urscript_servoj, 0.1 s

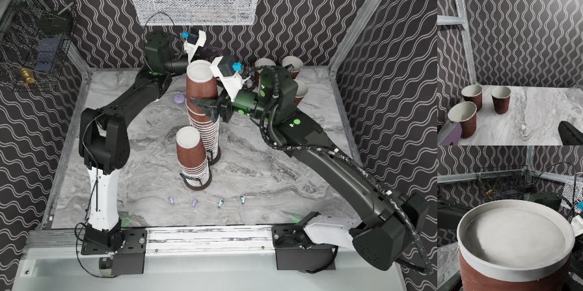R joints 35 78 70 1 -29 -3, 318 2 383, 46 88 -11, 89 -46 -1, 76. L joints -21 130 110 22 68 -2, 493 -43 296, 5 -100 -1, -100 -5 3, 89. Camera -46 -25 830, 43 -1 -90, -2 -100 0
servoj([0.6096, 1.3529, 1.2184, 0.0104, -0.4997, -0.0537]) # right
rq_move(39) # right
servoj([-0.3683, 2.2721, 1.9115, 0.3901, 1.1844, -0.0399]) # left
rq_move(2) # left

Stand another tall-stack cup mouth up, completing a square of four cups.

servoj([0.6117, 1.4017, 1.5064, -0.3056, -0.5079, -0.0602]) # right
rq_move(47) # right
rq_move(0) # left
